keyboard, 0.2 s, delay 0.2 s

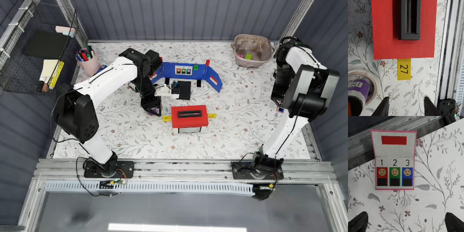R 473 755 499, 31 93 -20, -43 -5 -90, 90. L -71 693 401, 32 91 -25, 6 -28 -96, 39. Camera 840, -1 88 47, 100 1 0

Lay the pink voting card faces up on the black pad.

R> r2
